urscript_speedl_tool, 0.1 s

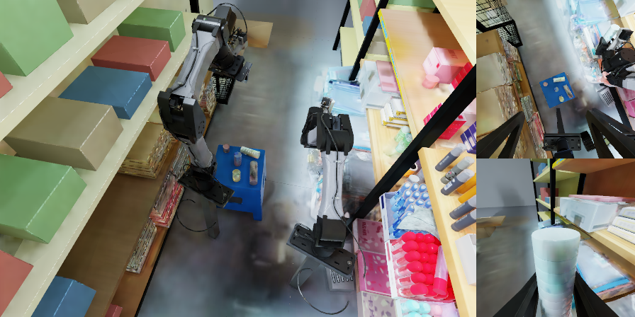R 402 812 892, 57 16 81, 82 -3 -57, 45. L -13 537 781, 27 87 42, 86 -2 -52, 92. Camera 1321, 0 79 61, 100 0 0

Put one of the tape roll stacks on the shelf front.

speedl(in_tool([0.134, 0.079, 0.019, -0.05, 0.35, 0.07]), a=5) # right
rq_move(255) # right
speedl(in_tool([0.000, 0.000, 0.000, 0.00, 0.00, 0.00]), a=5) # left
rq_move(0) # left
